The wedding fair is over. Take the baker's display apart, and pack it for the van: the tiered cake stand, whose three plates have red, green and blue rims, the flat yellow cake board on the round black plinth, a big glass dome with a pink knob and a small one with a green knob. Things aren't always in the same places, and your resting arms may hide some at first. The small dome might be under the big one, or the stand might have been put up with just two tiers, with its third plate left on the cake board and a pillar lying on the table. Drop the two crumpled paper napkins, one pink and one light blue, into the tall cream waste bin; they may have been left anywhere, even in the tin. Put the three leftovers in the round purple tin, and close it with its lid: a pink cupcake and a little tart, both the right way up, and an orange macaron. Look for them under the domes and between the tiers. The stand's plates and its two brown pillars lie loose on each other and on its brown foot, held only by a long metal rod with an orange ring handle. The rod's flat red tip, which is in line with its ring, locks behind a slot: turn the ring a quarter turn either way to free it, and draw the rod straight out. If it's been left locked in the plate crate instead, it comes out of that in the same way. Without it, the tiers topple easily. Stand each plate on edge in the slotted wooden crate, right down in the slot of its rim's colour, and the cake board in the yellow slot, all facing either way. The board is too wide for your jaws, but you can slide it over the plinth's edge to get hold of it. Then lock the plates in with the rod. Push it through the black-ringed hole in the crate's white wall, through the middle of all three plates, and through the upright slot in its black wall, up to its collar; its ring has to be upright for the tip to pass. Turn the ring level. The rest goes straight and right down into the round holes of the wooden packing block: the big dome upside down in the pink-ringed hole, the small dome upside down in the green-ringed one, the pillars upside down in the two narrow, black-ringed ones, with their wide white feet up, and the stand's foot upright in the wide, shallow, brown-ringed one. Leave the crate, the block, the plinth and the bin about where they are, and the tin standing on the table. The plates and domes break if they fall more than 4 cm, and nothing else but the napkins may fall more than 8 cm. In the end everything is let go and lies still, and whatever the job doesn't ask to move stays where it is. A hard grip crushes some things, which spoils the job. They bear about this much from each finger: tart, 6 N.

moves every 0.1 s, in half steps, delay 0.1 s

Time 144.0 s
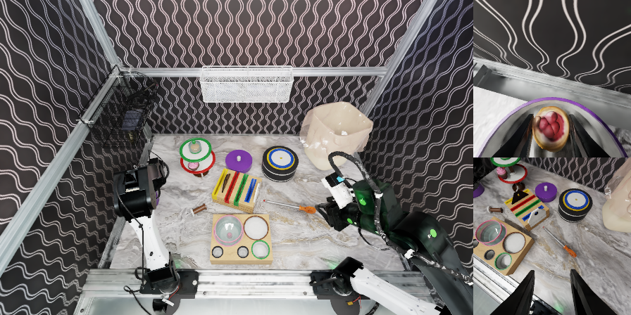C551 R562649322464569563586499551044 L379716358427566481473498596043

L500502500498500499509
L500502500498500499505
hold
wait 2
L498484503
L497470505
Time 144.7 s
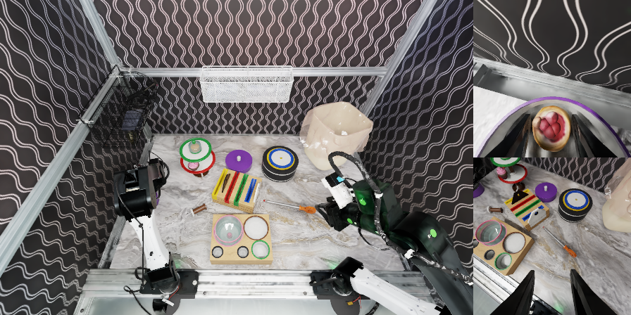C551 R562649322464569563586499551044 L380717358428566480473499596051

L498454506
L497440508
L499430502
L500420500
L506424499507500500500
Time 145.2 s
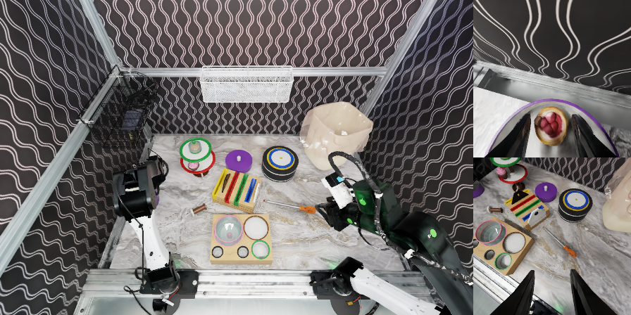C551 R562649322464569563586499551044 L380711358428566479473501596051

L507434500507500500500
L524446504504506500500
L538454511506510499500
L558448521506520499500
L569440526507526497500
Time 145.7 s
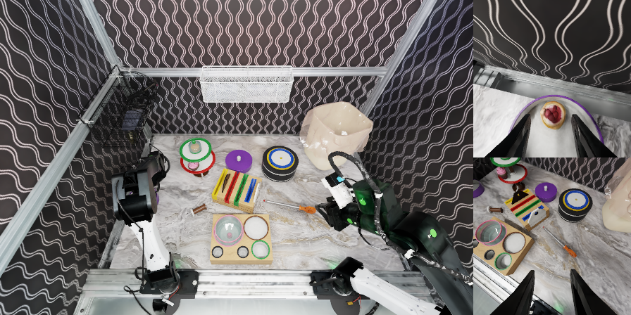C551 R562649322464569563586499551044 L385704360427566483478501598051

L557446518507524497500
L559448516502528497500
L561452516499532494500
L556458512499532494500
L563454517499536494500
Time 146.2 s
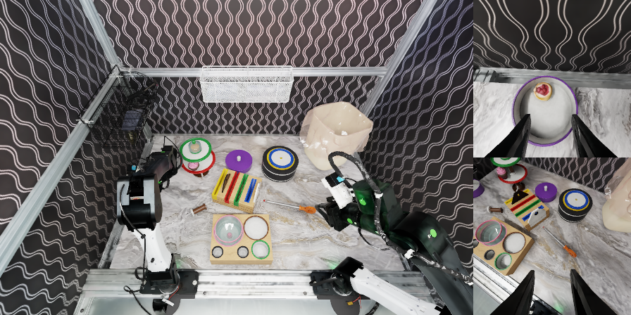C551 R562649322464569563586499551044 L398696366425566499498499600051

L565452518499538494500
L556458520499534494500
L560456522500536493496
L562452526500538493500
L556452524502534494500
